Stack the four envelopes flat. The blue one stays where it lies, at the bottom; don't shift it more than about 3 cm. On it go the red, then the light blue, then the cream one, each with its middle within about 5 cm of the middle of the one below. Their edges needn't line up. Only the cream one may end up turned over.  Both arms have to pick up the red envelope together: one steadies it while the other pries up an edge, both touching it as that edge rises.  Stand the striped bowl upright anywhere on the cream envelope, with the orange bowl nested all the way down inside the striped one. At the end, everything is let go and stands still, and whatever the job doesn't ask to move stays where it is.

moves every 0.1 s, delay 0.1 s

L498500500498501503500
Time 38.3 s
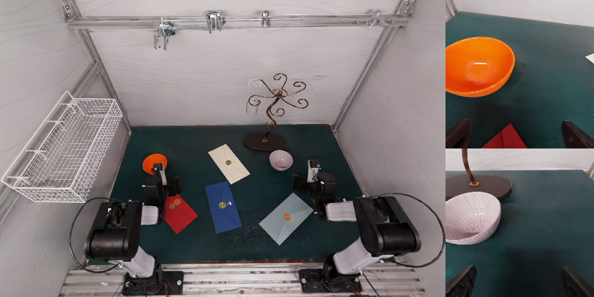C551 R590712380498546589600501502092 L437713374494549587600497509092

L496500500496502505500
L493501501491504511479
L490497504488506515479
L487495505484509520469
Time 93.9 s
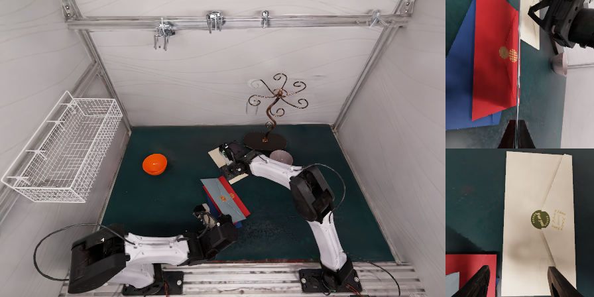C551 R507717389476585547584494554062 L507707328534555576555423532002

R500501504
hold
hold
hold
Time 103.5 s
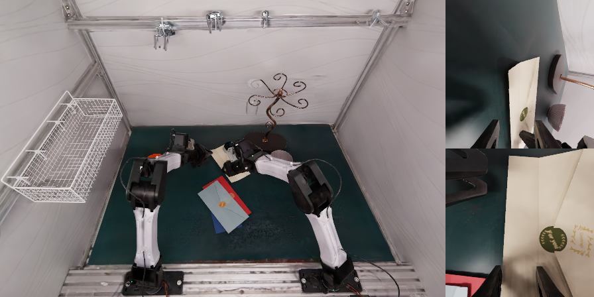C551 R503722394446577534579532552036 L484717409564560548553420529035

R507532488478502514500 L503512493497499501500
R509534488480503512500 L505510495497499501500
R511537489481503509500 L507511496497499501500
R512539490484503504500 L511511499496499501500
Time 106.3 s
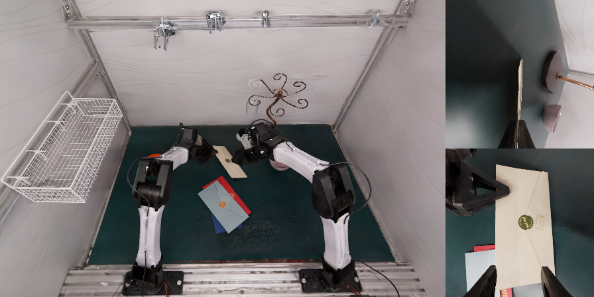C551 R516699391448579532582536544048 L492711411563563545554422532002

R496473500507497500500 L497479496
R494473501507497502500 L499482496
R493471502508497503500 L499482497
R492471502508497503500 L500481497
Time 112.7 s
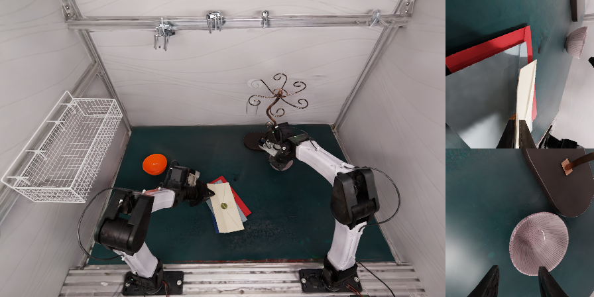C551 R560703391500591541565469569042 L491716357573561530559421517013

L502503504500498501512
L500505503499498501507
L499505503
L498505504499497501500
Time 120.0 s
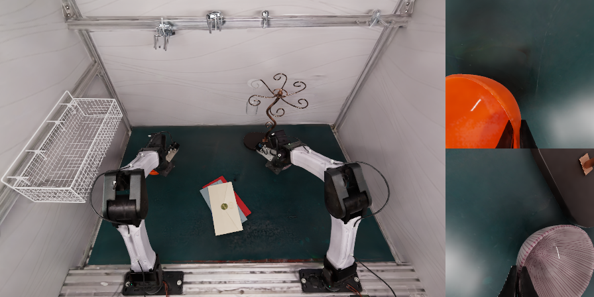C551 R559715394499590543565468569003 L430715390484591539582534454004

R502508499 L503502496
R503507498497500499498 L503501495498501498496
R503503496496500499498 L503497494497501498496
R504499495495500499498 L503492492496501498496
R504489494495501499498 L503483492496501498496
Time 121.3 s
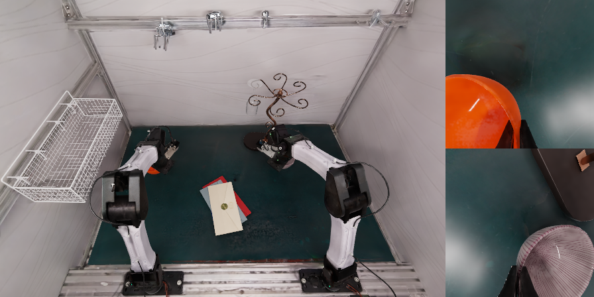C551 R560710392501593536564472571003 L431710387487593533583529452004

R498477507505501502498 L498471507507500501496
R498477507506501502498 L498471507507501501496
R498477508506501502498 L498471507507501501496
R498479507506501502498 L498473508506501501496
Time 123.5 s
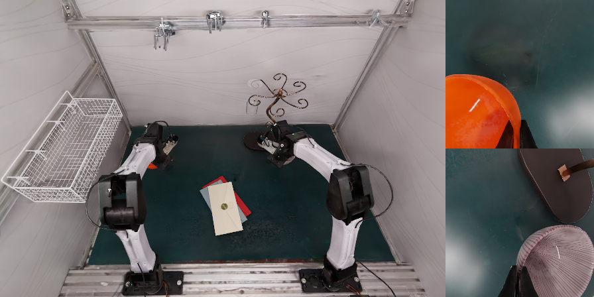C551 R559703394499591541565469569003 L431703389486591538582532453004

R500502499
R500502500
R495502494499497500498 L503498498501501500496
R491502489499493500498 L506498496501503500496
R482501478499485500498 L513496490501507500496
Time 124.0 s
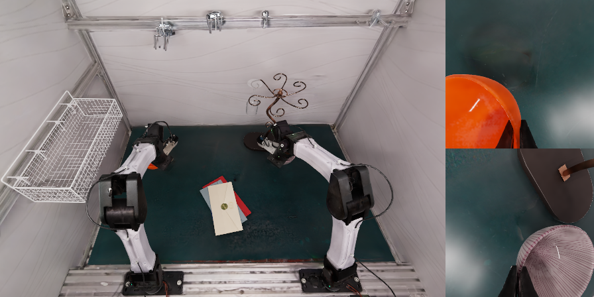C551 R559705393500592540565470570003 L431704389486592538582532453004

R474496471501478500498 L519490487502511500496
R462488465503470501498 L526481484503515500496
R454484463504465503498 L529473484505517499496
R453485462504462503498 L530471483506519499496
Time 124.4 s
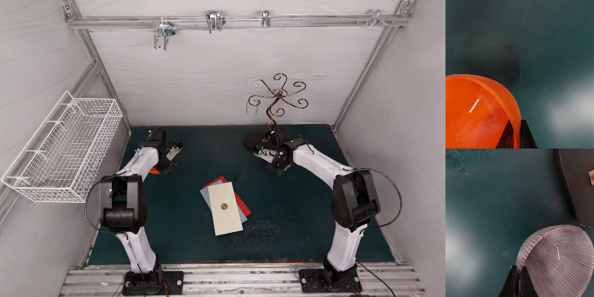C551 R552704382492593537547471583003 L436705384490593537576530443004

R454488461503461502498 L530474480504520499496
R456492460502460502498 L531478479503520499496
R456493459501459502498 L531480478502520499496
R457494457501459502498 L531482476502521499496
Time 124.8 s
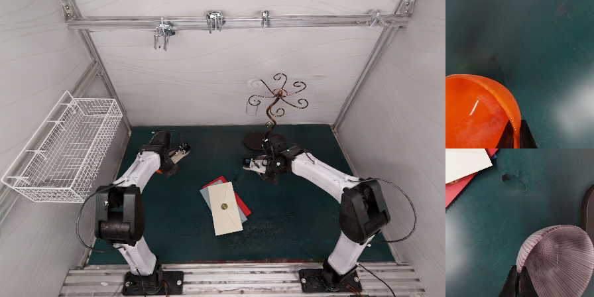C551 R540701369478592532515470594003 L445700379498592540565531430004

R457494456501458502498 L530483474502521499496
R458496453500458502498 L530486474502521499496
R459498452499458501498 L530488475501522499496
R461502451498458501498 L527492477501520499496
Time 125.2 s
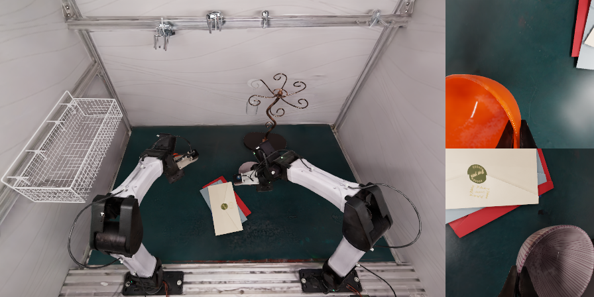C551 R527700357466591523478469593003 L454698372506592540550532419004

R462505450498458501498 L524495480501518499496
R466508456498462501498 L518497483501514499496
R470512461498465501498 L515496488502511498496
R477515470497472501498 L511494492503508498496
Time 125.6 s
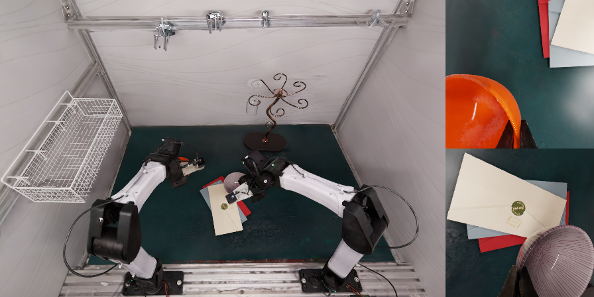C551 R517700345460591511447468578003 L459700367512592536537530412004

R482518476496478500498 L509492495503506498496
R487516482496484500498 L508489497504504498496
R490514485496487500498 L507488499504503498496
R492510488496491501498 L506488499504503498496
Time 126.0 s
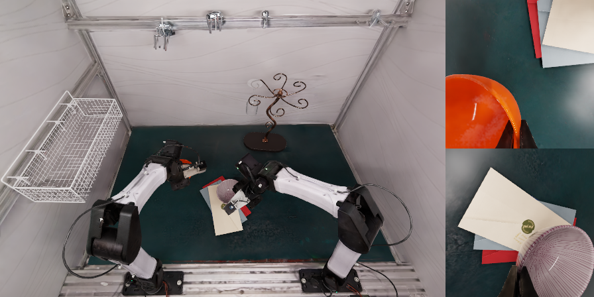C551 R514702341460591505435468569003 L460701367513593536534530411004

R493510490496493501498 L505489499504502498496
R493510490495494501498 L505489498503502498496
R493510490495495501498 L504490499503502498496
R494510490495495501498 L503494499
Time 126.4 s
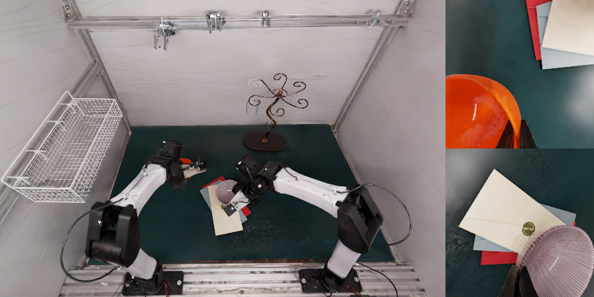C551 R514702340459591504434468568003 L461699366514591538533532411004

R494510491495495501498 L501498499
R495509492496496500498
R497505494497497500498
R498501497
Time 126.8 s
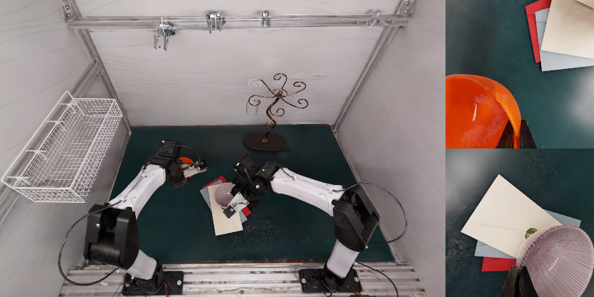C551 R513705338459591499432470567003 L461698366516591538533532411004

hold
hold
R501504500
R501508501
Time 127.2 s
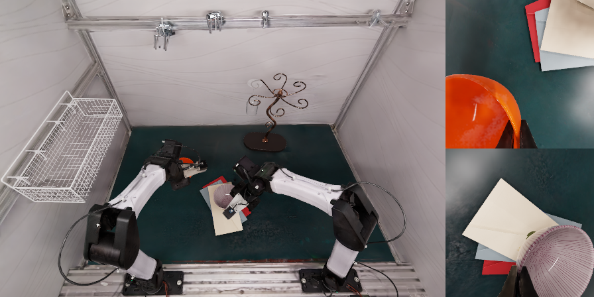C551 R513705338459591498431470566003 L461698366516591538533532411004

R501513501
R501518501
R501517501
R500516502
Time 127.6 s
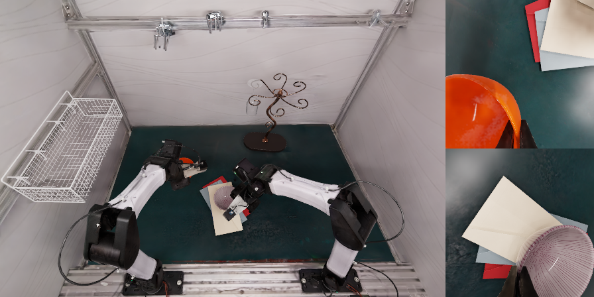C551 R513710337460592497431471566003 L461698366516591538533532411004

R499512503
R499511504
R499511503501501501518
R499511503501501501518
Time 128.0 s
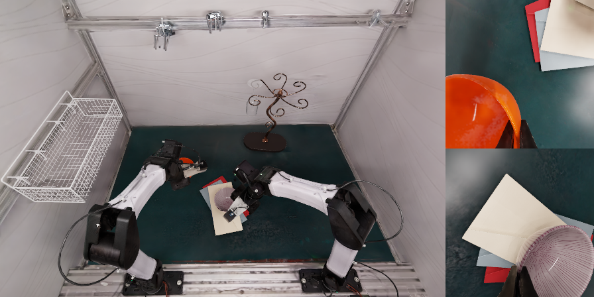C551 R513711337459591497431471566006 L461698366516591538533532411004

R500510504501501500536
R503508501500502498523
R505509499499502497512
R506509498498502496500
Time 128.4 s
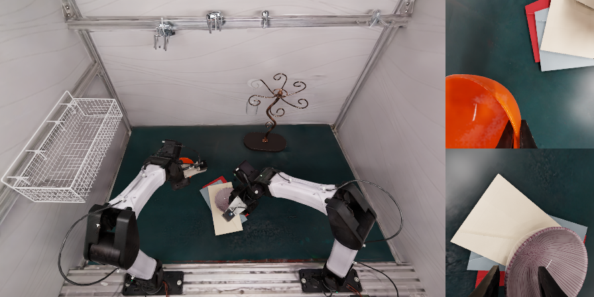C551 R511711338456590500432467565041 L461698366516591538533532411004

R506508498498501496500
R506506499499501497500
R505504499499501497500
R505502500
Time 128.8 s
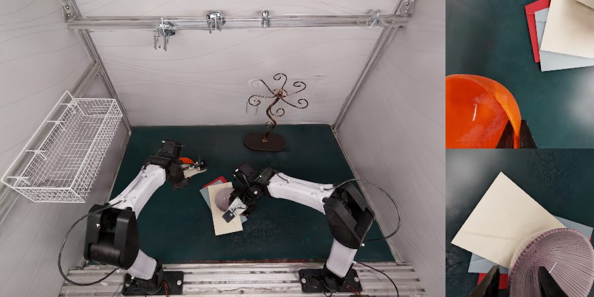C551 R512713338457590498431469566041 L461698366516591538533532411004

R504501500
R502500501
R501500502
R501499502
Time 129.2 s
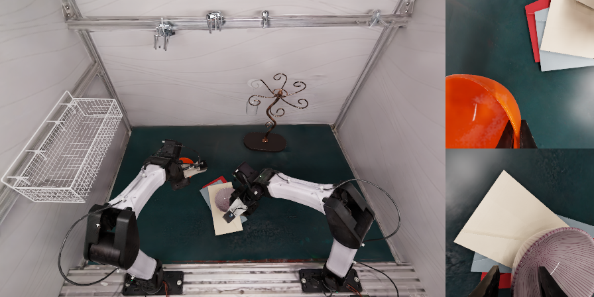C551 R513713338459591499431470566041 L461698366516591538533532411004

R500499502
R499499501
R498498501
R498498501
R499498502
R499498501
R499498501
R498498501
R499498501
hold
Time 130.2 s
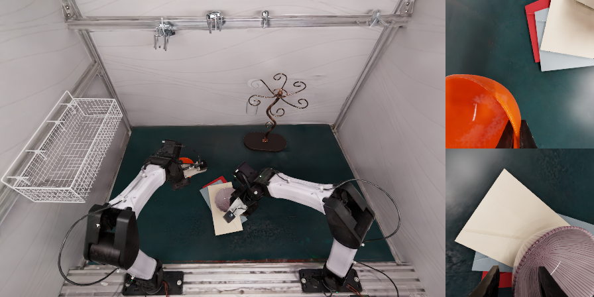C551 R513713338459591499431470566042 L461698366516591538533532411004

hold
R501494500500500500505 L503498494500502500496
R503489500500500500505 L507496488500505500496
R507476500 L511490474500509500496
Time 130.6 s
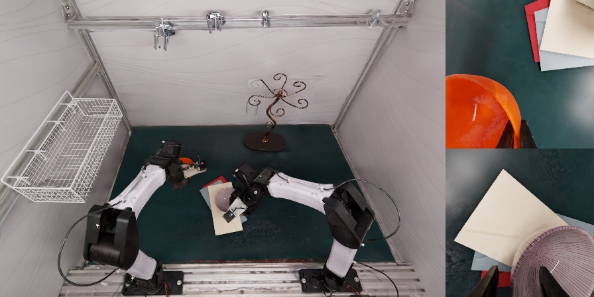C551 R513712338459591499431470566046 L461698365516591538532532411004

R510466499 L515486464500513500496
R513453499 L518481453499518500496
R516442499 L519479446498521500496
R516439498 L523480444497524500496
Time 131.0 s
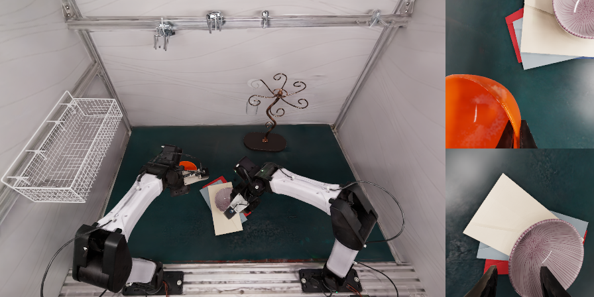C551 R514702339459591499432470567046 L466690354521590539519535408004

R517441494 L527483443496527500496
R532448493499498500506 L536489450495529501496
R547452494498498499506 L542493458495531501496
R566463495498498499510 L550499475496531501496
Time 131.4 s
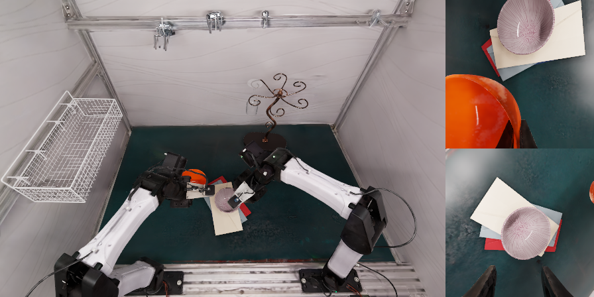C551 R521686341459591501433469568051 L476685338530591530491534406004

R572471495498496500507 L555500491498530500496
R566486491498495501506 L552506504498526499496
R556498488498493501500 L547510509499522499496
R539508486497492501500 L537509510501517498496
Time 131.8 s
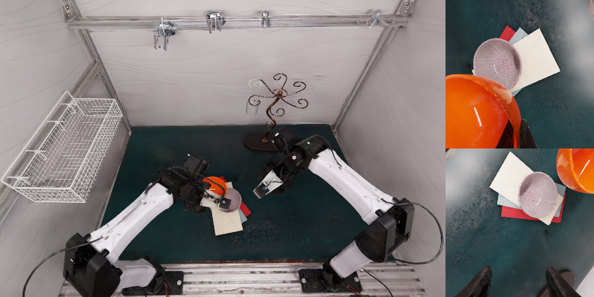C551 R543679345460592504436469570060 L490688335535592517465529411004

R527510487498492502500 L532507509502514497496
R515507489499493503500 L524503507502510496496
R509504489500494503500 L519502506501508497496
R503499491500495503500 L515499505501506497496
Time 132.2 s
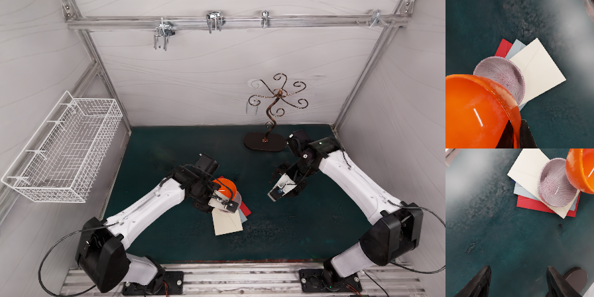C551 R551683344461592500433471568060 L496691337537592514456530415004

R500498491500496503500 L512499504500504497496
R500497492500497503500 L511498503500503497496
R500498492500498503500 L510498503500502498496
R500498492500498503500 L509499503500502498496
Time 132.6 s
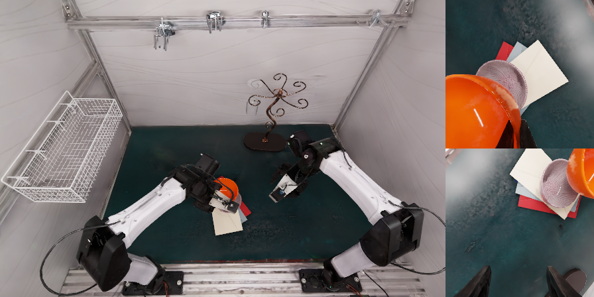C551 R551683344461592500432471567060 L497691337538592514455531416004

R500498492499498503500 L509499503
R500497494500498503500 L508499503
R500498496 L506499502
R500500497 L503499501
